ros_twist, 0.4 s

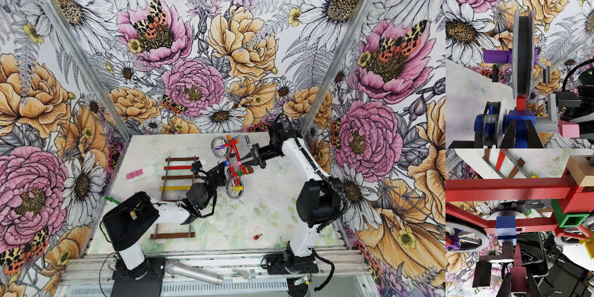R 350 -119 247, 0 86 -51, -71 -36 -60, 15. L 351 -32 221, 88 -48 9, -39 -59 71, 10. Camera -98 -26 885, 63 -1 -77, -3 -100 0

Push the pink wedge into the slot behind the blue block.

right_twist: {linear: {x: 0.007, y: 0.010, z: -0.021}, angular: {x: 0.05, y: -0.03, z: -0.04}}
right_gripper: {position: 0.000}
left_twist: {linear: {x: 0.000, y: 0.000, z: 0.000}, angular: {x: 0.00, y: 0.00, z: 0.00}}
left_gripper: {position: 0.000}
